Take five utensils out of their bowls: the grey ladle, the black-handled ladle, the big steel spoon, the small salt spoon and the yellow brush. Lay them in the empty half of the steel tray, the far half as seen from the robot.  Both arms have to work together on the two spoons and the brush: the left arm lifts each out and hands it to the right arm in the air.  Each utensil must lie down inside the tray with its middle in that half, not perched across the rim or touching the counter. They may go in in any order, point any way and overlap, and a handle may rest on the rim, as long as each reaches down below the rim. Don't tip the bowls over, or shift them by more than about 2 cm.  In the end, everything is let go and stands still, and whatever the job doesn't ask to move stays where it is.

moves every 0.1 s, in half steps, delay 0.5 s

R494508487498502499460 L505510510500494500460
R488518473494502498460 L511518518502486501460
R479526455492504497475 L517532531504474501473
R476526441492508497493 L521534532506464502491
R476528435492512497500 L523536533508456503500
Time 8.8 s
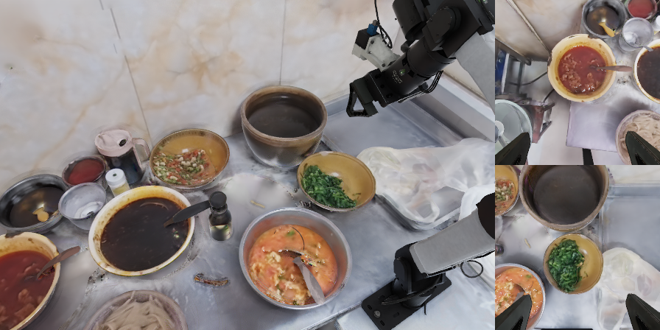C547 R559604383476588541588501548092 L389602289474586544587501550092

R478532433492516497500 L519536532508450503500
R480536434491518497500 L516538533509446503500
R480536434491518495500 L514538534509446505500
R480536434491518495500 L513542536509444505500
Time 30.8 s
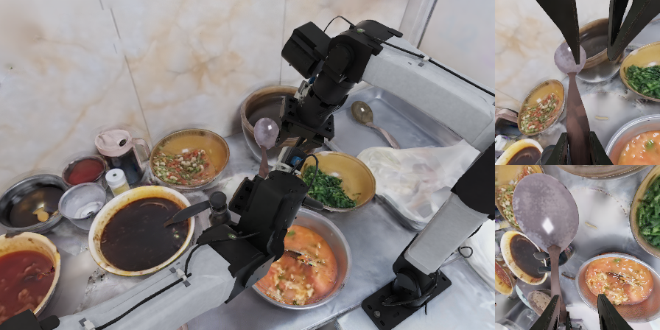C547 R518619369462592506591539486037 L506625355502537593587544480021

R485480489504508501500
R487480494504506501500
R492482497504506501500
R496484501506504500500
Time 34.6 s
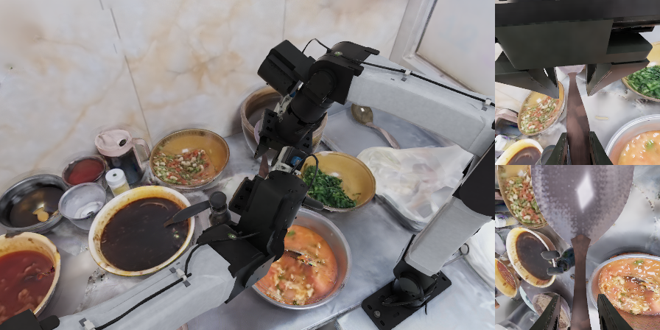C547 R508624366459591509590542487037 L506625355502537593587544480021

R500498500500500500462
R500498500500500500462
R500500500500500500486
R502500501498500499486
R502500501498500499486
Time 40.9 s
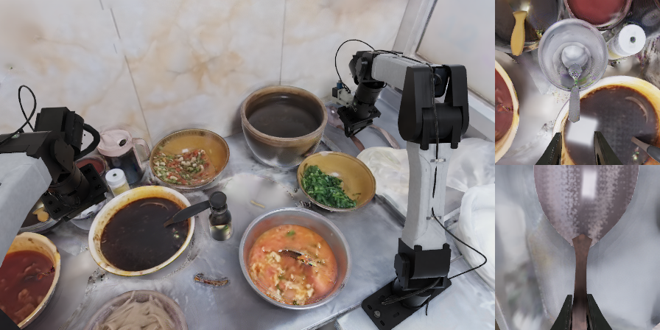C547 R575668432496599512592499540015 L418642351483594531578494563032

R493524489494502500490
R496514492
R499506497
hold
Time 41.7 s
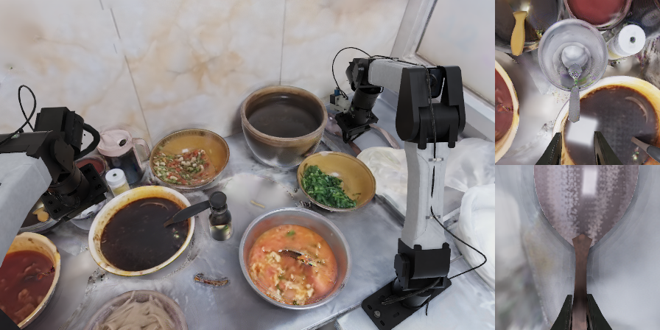C547 R574672430496600508592500540015 L418642351483593531578494563032

R501482498502500501510 L494516504502500501500
R500464500 L492522506
R500438500508500503500 L491532501500500500500
R499410508515500505500 L491542497
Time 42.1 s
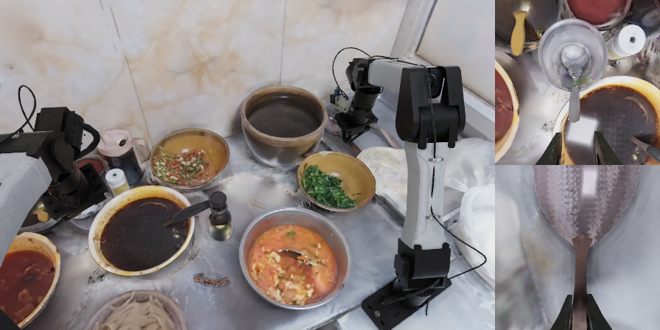C547 R574672430496600509592500539015 L418642351483594531578494563032

R499382515527498507500 L492546499
R501360515536498512500 L492548499496504499500
R505356504539496515500 L494548500
R506376489537494517500 L497546497494504498500
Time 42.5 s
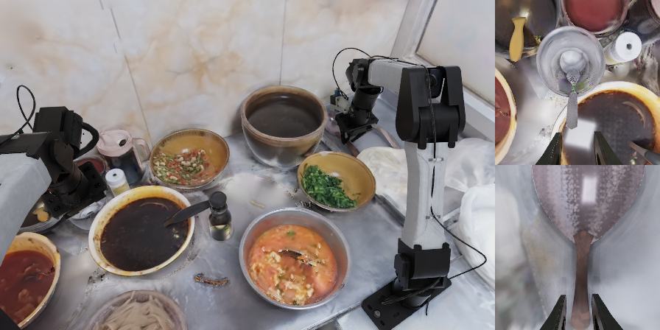C547 R574672428496600506592501539026 L417643353482592534577492563032

R511414487527494513500 L501538496494504498500
R511432487521494512500 L504534495494504498500
R508442488520492511500 L504532495494504498500
R508438488522492510500 L504532495496504499500
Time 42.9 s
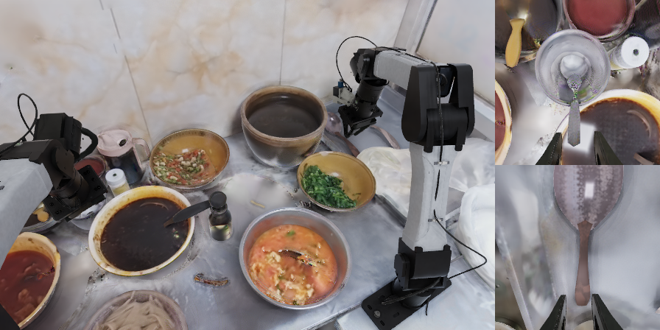C547 R573661428494599512592500539026 L415647354482592535577491564032

R508434490522492510500 L504530495494504498500
R507440492521494507500 L503528492494504498500
R506448496519494506500 L503526492494504498500
R506454496516494508500 L502524494496504499500
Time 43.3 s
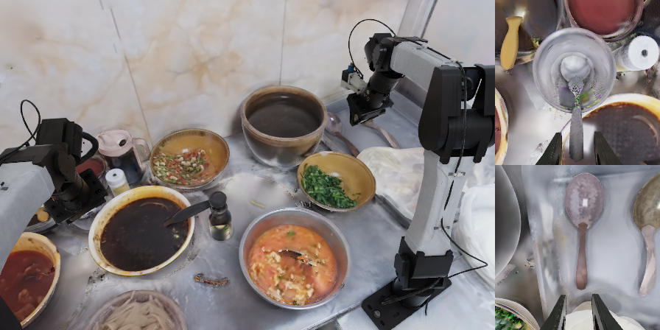C547 R574651425489597524592501540026 L414650355481592534577492564032

R508454494514494507500 L504524495496504499500
R508452494517494506500 L504526493494504498500
R506448494517494506500 L503528492494504498500
R506454496515494505500 L503526492494504498500
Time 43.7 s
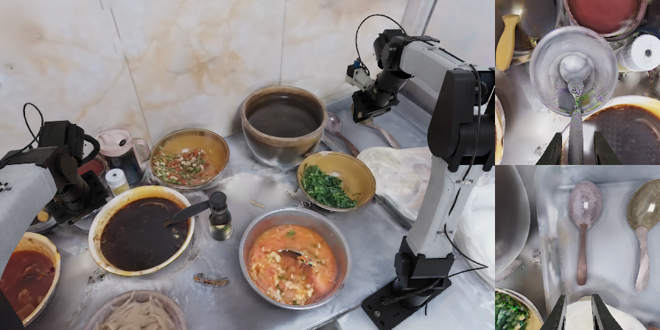C547 R575646423486594530591501541026 L414652355481592534577492564032

R506460500513496505500 L504524493496504499500
R506468500511496504500 L504522493496504499500
R504468499511496504500 L505522491494504498500
R506468500510496501500 L505520491494504498500
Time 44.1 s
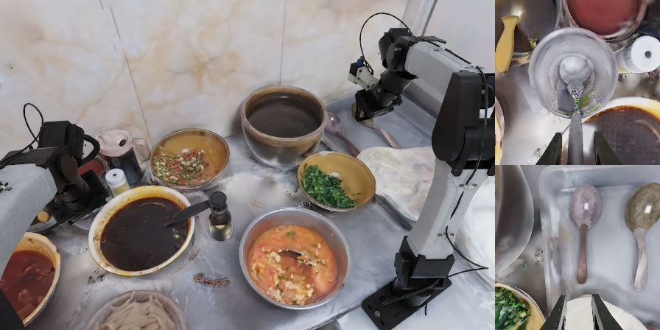C547 R575644422484593532591501542026 L414652356481592534577492564032

R506466502512496502500 L505520491494504498500
R503470503510498501500 L505518491496504499500
R501480503506498502500 L504512495
R499492502 L501504498
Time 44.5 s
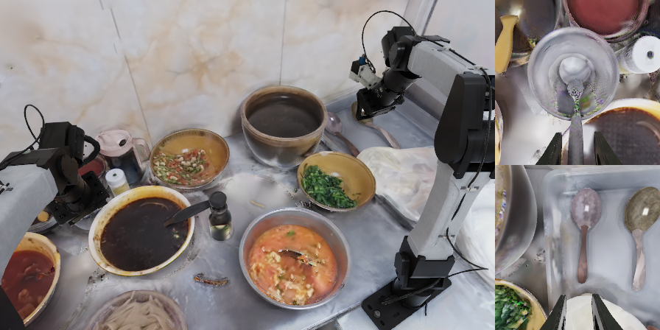C547 R575643422482593534591502542026 L414653356481592535577492564032

R501496503
R501496503
R501496503
R501496503
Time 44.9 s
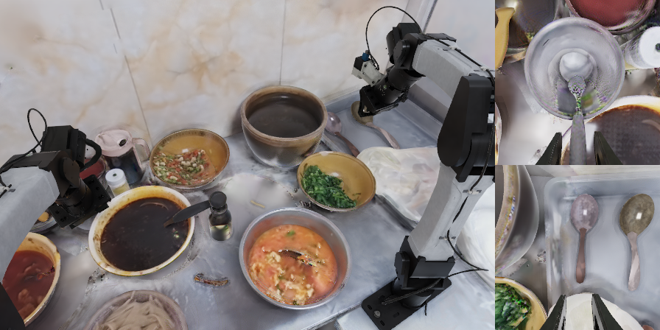C547 R576639422481591537590501543026 L414655355482593533578493563032

R501496504 L500496500
R501496504 L500496500
L500496500
L500496500
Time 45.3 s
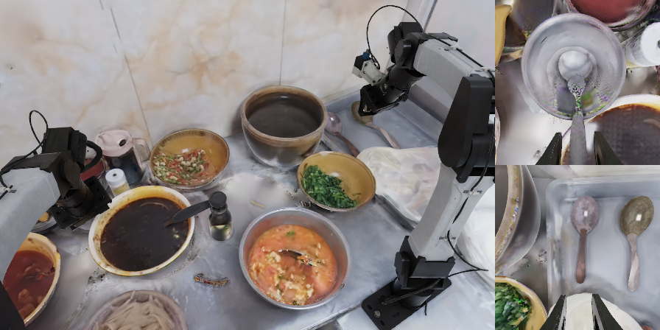C547 R576639422481591537590501544026 L414656355483593533578493562032

L500496500
R500504500 L500496500
R500504500 L500496500500500500468
R500504500 L500496500500500500468
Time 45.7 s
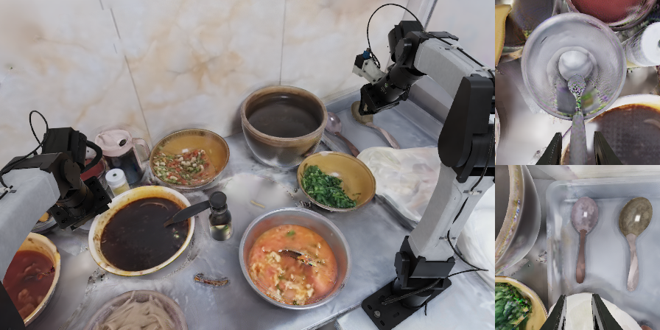C547 R576638422481591538590501544026 L414656355483593533578493562032

R500504500 L500494500500500500488
R500504500 L500494500500500500487
R500504500 L499494502500500500487
R500504500 L501478498505498504490
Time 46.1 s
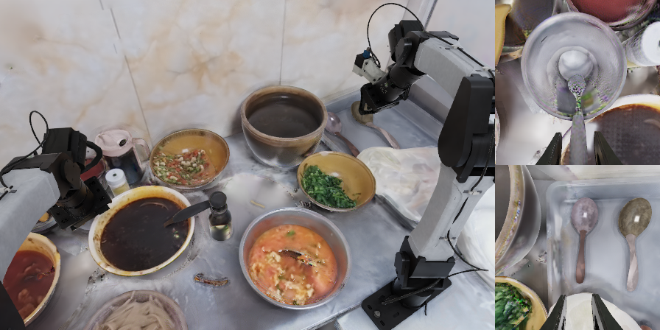C547 R576638422481590538590501544026 L414656355483593533578493562022

L503462499509498505490
L509438492517500512490
L513414487528502518490
L520404486536508525490
L531408483537514527490
L533428477533520528490
L532444475530520529490
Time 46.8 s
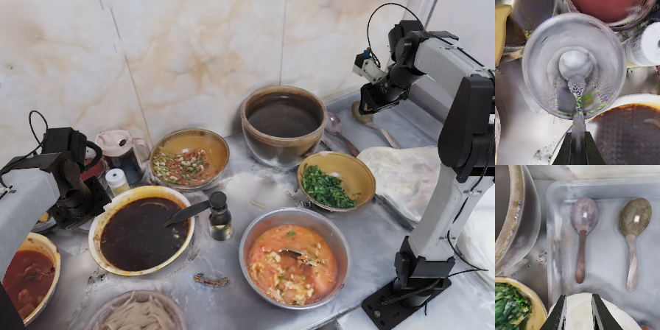C547 R576638422481590538590501544026 L414655354482593533578493562013

L525458475523518527490
L524464479518516523490
L515476486511512517490
L510486491504506512490
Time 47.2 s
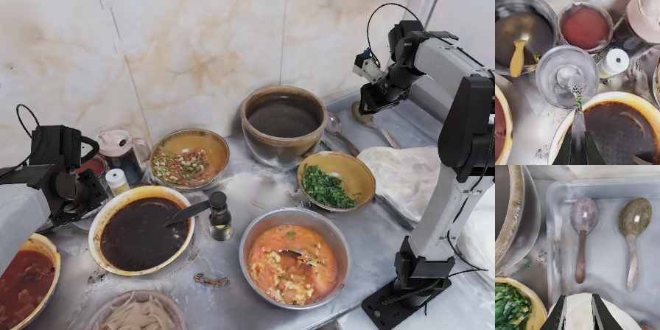C547 R576638422481591538590501544026 L417641354475581553581488557013

L508492494502504507490
L510494497502502505490
L510494497
L510492497
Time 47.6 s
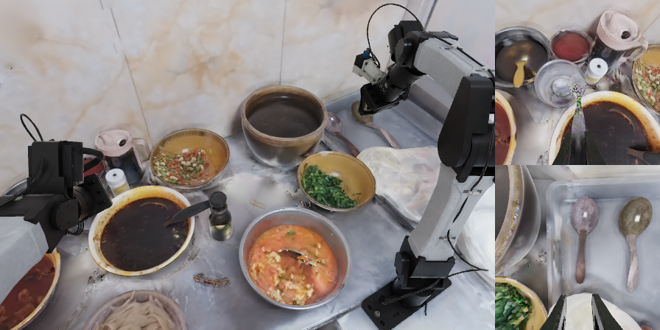C547 R576638422481591538590501544026 L420635351473570566587489548013

L507490498
L503490499
L500496500
hold
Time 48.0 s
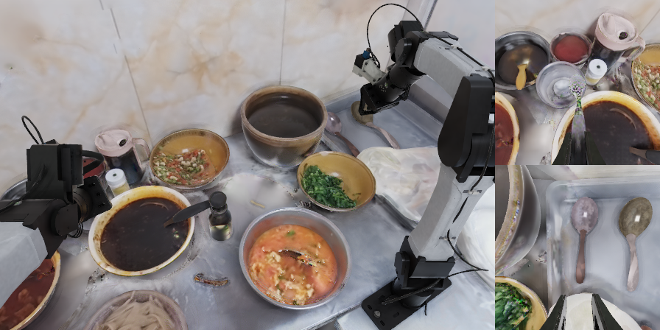C547 R576638422481591538590501544026 L420634351472569567588491546013

hold
hold
hold
R489496490497504501506 L518496502501504504490
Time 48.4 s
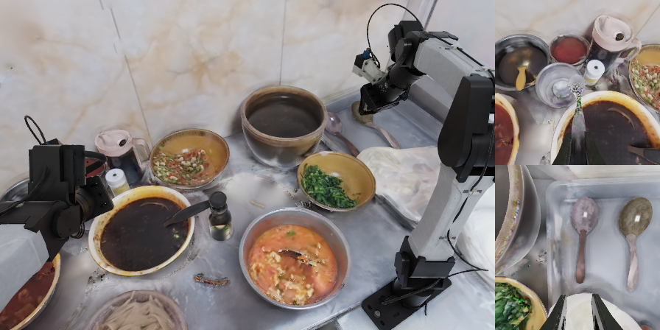C547 R576638422481591538590501544026 L421633350471568568589492546013

R475492481494506504506 L534492505502508507490
R459486465491512508500 L554484508504514512490
R441476457490514509500 L563480509507516515490
R433466450490516511500 L569478509509518518490
R434456446492520512500 L571478507509518518490
R436454446494522513500 L571480509506518519490
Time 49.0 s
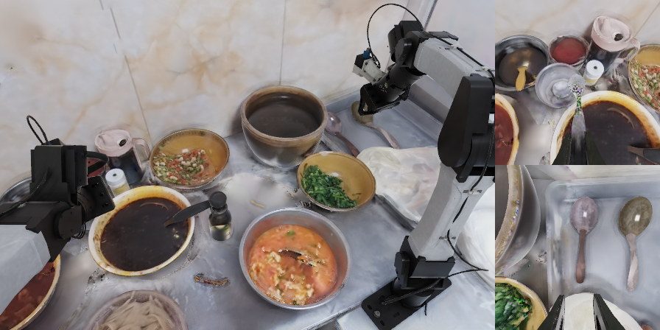C547 R576638422481591537590502543030 L422633351472567568589492545013

R435452448494522513500 L571482509506518519490
R436454446492522512500 L571484514508518520490
R435452448492524512500 L571486516508518520490
R436448453495524513500 L572494518507518522490
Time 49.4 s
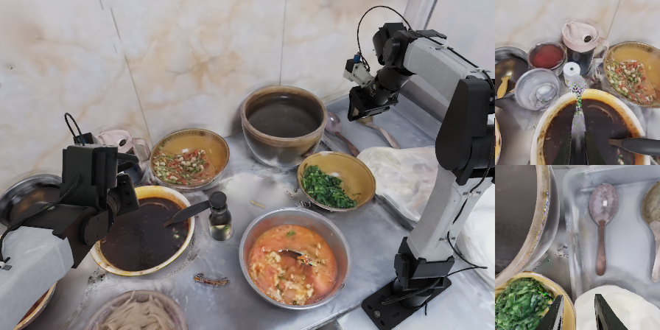C547 R567638415479593529592509538032 L435630353475562575594497534013

R435444455497524514500 L573500521505518523490
R436442453497524516500 L576508524505518523490
R436444451495524515500 L578506527505518523490
R436446451495524515500 L577498528507518522490
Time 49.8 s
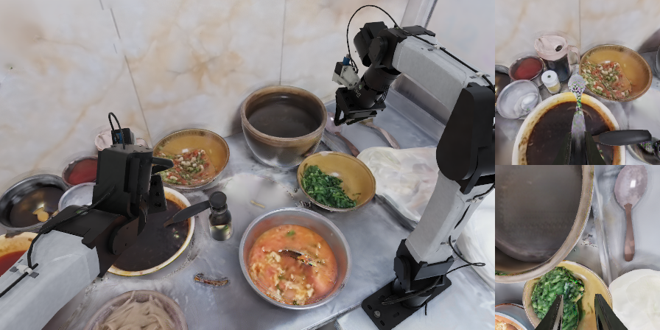C547 R556635406477595522595516528032 L448626354479555581597504522013

R435446450494524517500 L579496529507518522490
R433446448492524516500 L581496528508518520490
R433446448492524518500 L583500528507518522490
R431446447492524518500 L583502528507518522490
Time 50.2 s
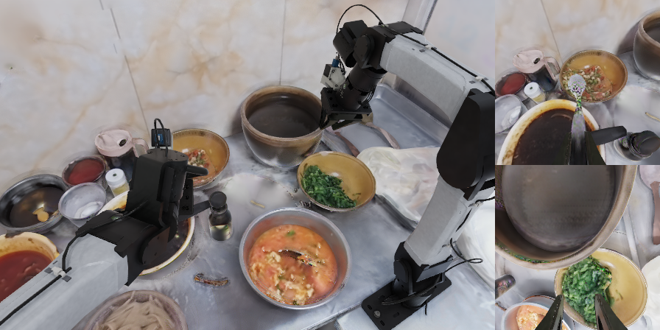C547 R545631398475595518596522518032 L462625356484549586599513511013

R432448445491524520500 L583502528507518522490
R433448443489524520500 L583502528507518522490
R440450448490524518500 L578502527508518520490
R457456460493518514500 L555504523506514515490
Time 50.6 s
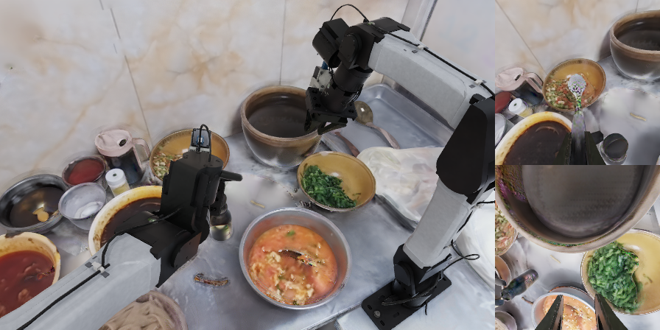C547 R535627391472595514596527507032 L475624358490543590598522500013

R463464466493516514500 L547506522504512514490
R466468469494514513500 L543504521504510512490
R466468469496512511500 L545504522503510510490
R469470473496510511500 L542506519501508509490
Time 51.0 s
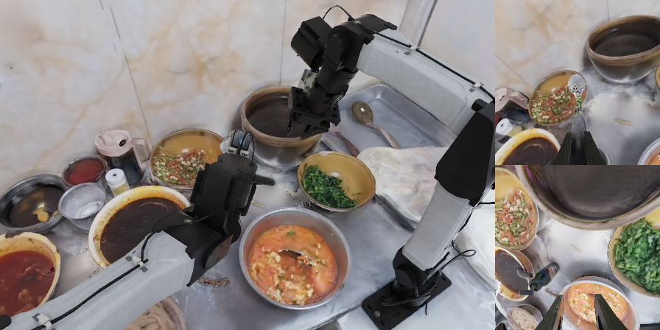C547 R524623383468594511595532496032 L489624361496538592594532491013

R480476478497506509500 L534506518502506507490
R483476482497506508500 L528508516502506505490
R482476483497504508500 L526508515501504504490
R479476480499502508500 L526508517501504504490
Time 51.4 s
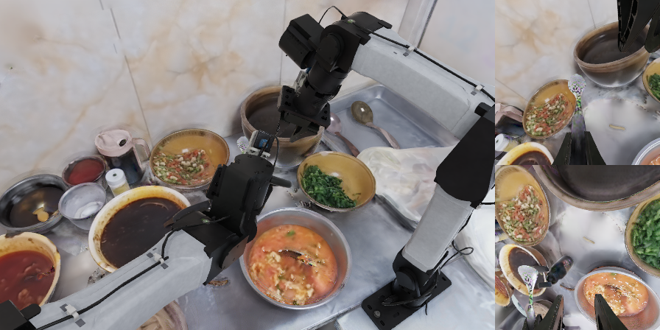C547 R518619378465593510592536487032 L496623363500535594591538486013

R481482483497502508500 L528508516501504504490
R479482480498502506500 L528512516501506504490
R484482486498502506500 L523512514
R487486489 L516510514
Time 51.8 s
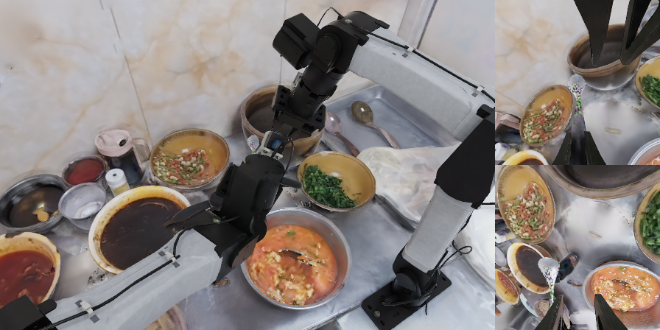C547 R515618376463593509591538482032 L501623364503534594589541483013

R494490494 L514508513
R494490494 L514506513
R494490494 L514508513
R494490494 L511508510
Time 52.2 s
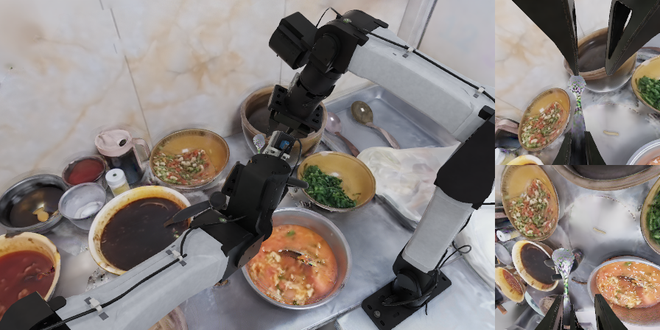C547 R512616374462592509590539480032 L503623364504533594588543481013

R494492494 L506506506
R496494494 L505502504
R499496496
hold
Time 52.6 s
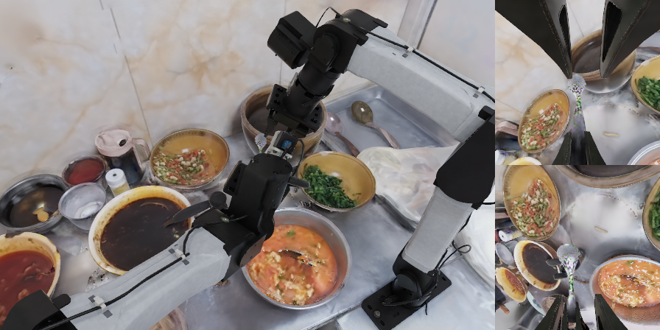C547 R512616374461592509589540479032 L504623365504533594588544481013

hold
hold
hold
hold
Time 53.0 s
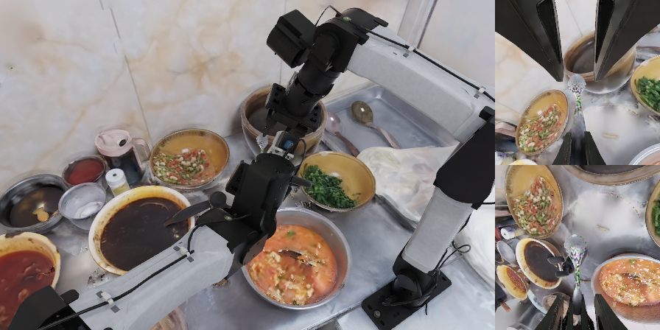C547 R511615373460591508589540479032 L505624366504533594588544481013

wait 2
R494510494
R487520487
R486534487
R492540487
R497536490
R499530491
R502522494
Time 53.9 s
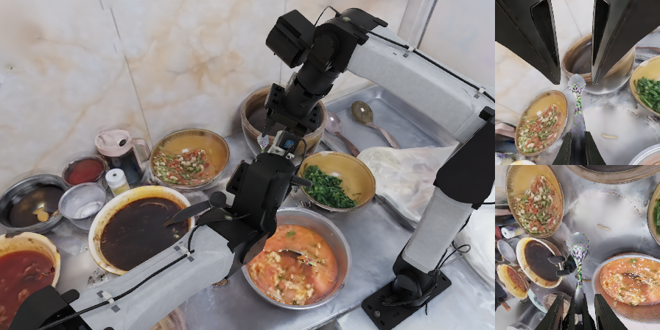C547 R510615373460591508589541480032 L505624366504533594588544481013

R505520498
R504520501
R504522501
R503524503
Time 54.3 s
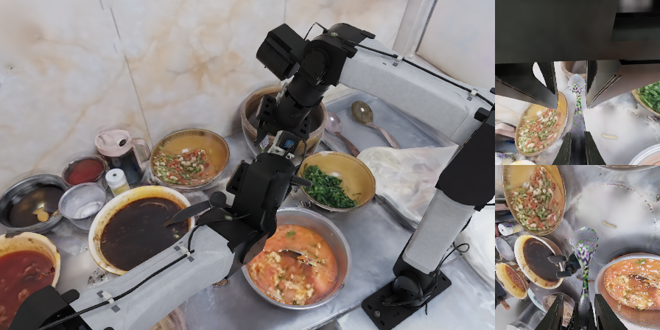C547 R507620371459591507589542480032 L505624366504533594588544481013

R506524502
R508520503
R510516501
R509512503
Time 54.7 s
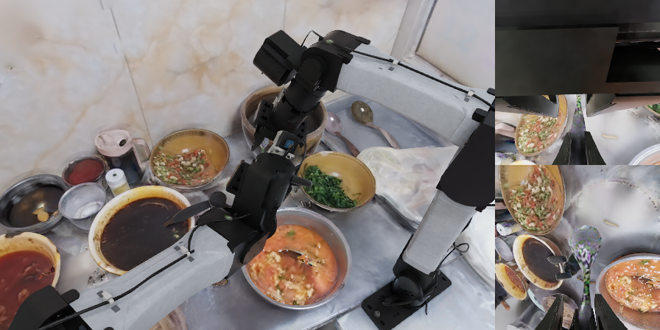C547 R505622370458591507589542480032 L505624366504533594588544481013

R509512503
R509512503
R509512503
R508508501
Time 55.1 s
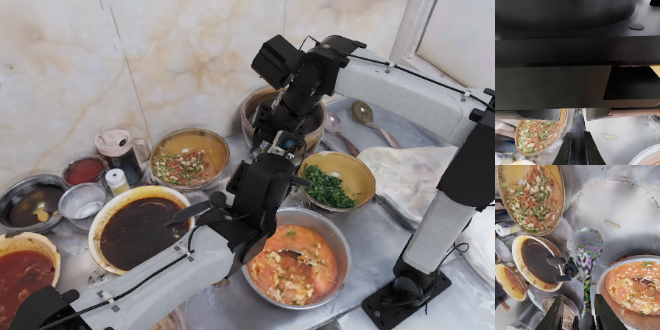C547 R505624370458591506588542480032 L505624366504533594588544481013

R506502502
hold
hold
hold
hold
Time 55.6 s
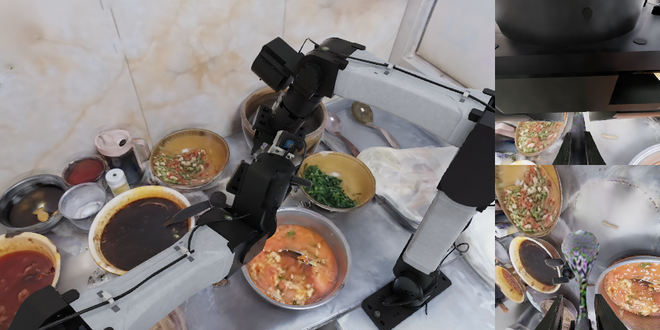C547 R505625370460591507589541480032 L505624366504533594588544481013

hold
R500500500500500500468
R500500500500500500468
R500500500500500500490
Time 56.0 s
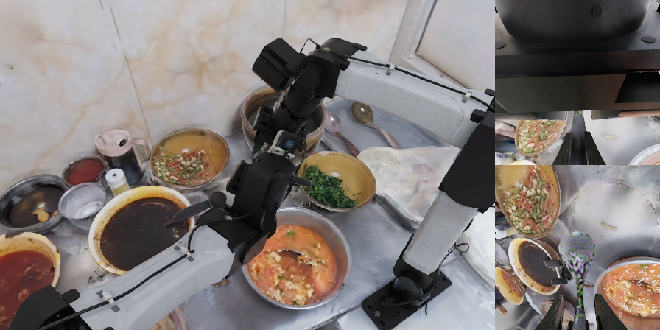C547 R506625371460591508589541480032 L505624366504533594588544481013

R500500500500500500491
R500500500500500500491
R500500500500500500491
hold
hold
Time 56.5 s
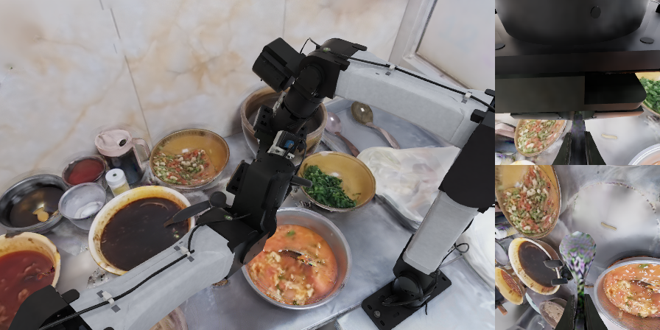C547 R506625371460591508589541480010 L505624366505533594588544480013

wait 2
L499498497500500500528
L499498497500500500528
L499498496500500500520
L499498496
R506498515 L496494480
R513496530 L493488464
R531496545503494497491 L471490456495494496500
R546496558504488493491 L447482450492490491500
R553496562509480492491 L424476463493482485500
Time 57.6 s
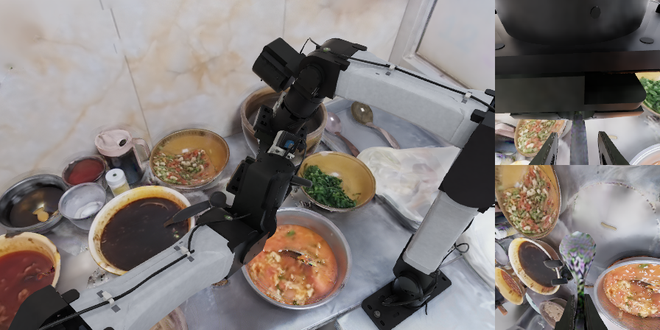C547 R506625371460591508589541479010 L505624366505533594588544480040

R553500562511476493491 L410480478491478482500
R556504557509472492491 L400494489489476482500
R556504557509472492491 L394506494487476481500
R556502557509470492491 L401506492487478481500
R556502557509470492491 L406502489488478479500
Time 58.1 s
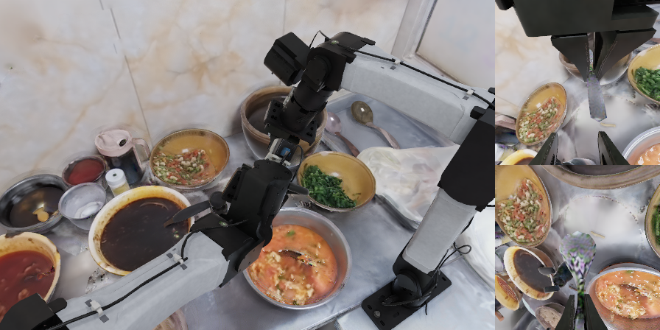C547 R513625376464593509590538479010 L502626361504537593588543479040

R556502559509470492491 L409500488488480479500
R558504560509470492491 L409502488488480479500
R558504560511470491491 L409504488488480479500
R560504559511470491491 L410506486488480479500
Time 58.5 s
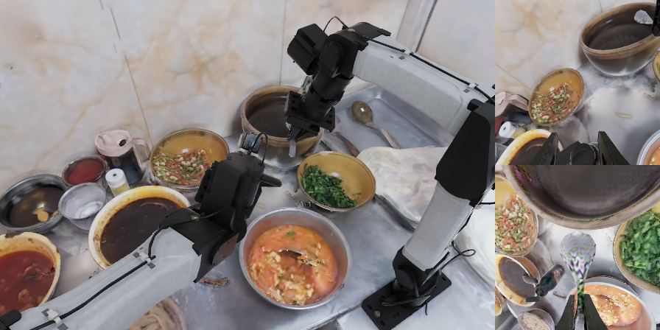C547 R525627385468594510594533488010 L488626361495543590592537488040

R562504559510472491491 L412506487488480479500
R566506561510472489491 L412506485488480479500
R567508563510472489491 L413504487488480479500
R570508562511472487491 L415498488488480479500
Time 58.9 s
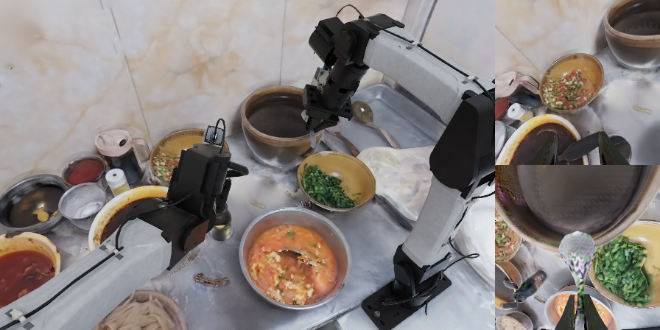C547 R536627393472596510596528498010 L474627362489550586596529495040

R570506562511472487491 L417490491490480480500
R570506560509472486491 L421480496494480479500
R572508561508472488491 L422480499496480480500
R572510561508474488491 L420488498494480479500
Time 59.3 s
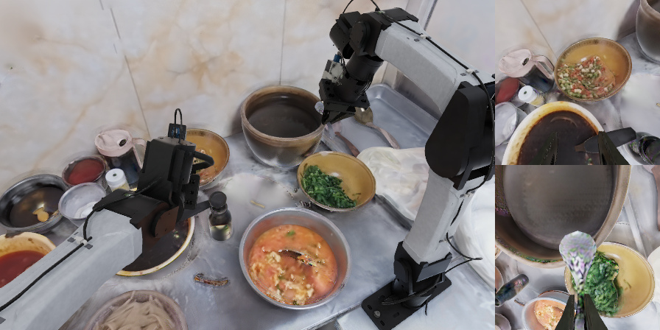C547 R546628401475596512597524509010 L459631361483559579597522504040

R572510561508474488491 L420496498492480480500
R572510561508474488491 L420502500489482482500
R572512561508474488491 L423512503487482481500
R573518559506474487491 L423520501486482480500
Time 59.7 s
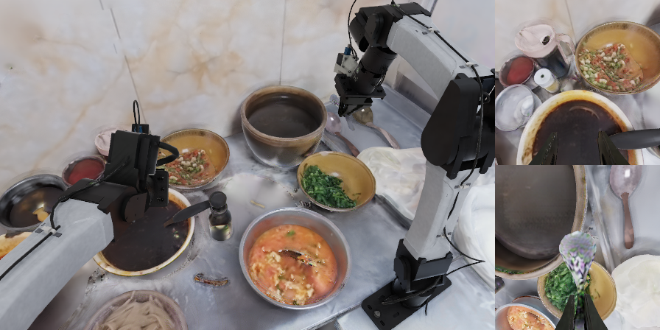C547 R558629409481597514597516519010 L445633360480567571598515514040

R567530557503474486491 L423522501486482480500
R561542557500476487491 L424518499487480483500
R546560552494480487491 L424518499489480483500
R535574546491484489491 L424520499489480483500
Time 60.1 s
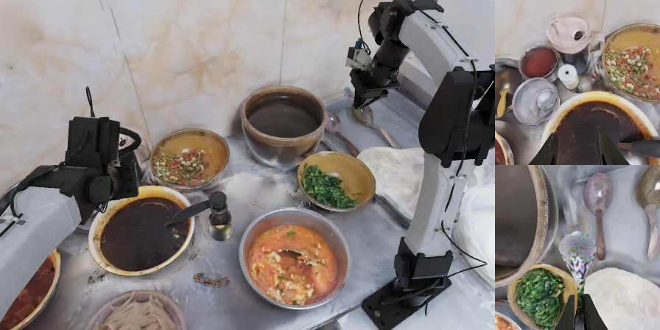C547 R570630418485597518595510529010 L430632360477572566597509524040

R522582541489488490491 L424524499487480483500
R515586537488492492491 L425528498487480483500
R510588533488496492491 L425530498487480481500
R505588529487496494491 L425532496487480481500
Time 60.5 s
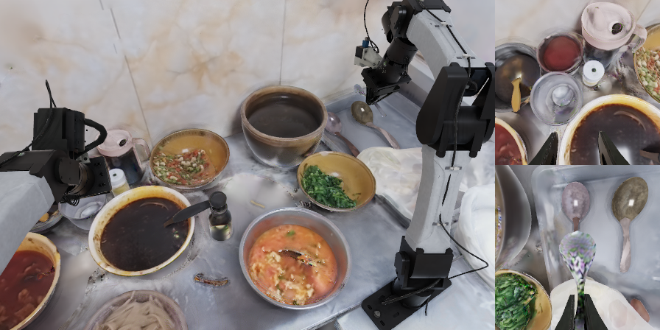C547 R580635426490598518592503538010 L417635361476579556594504534040

R503590522489498494491 L427534496487480483500
R501590517491498497491 L434534496489482483500
R496572505491498497491 L454526497492486487500
R495570496489496501491 L463522496493488489500
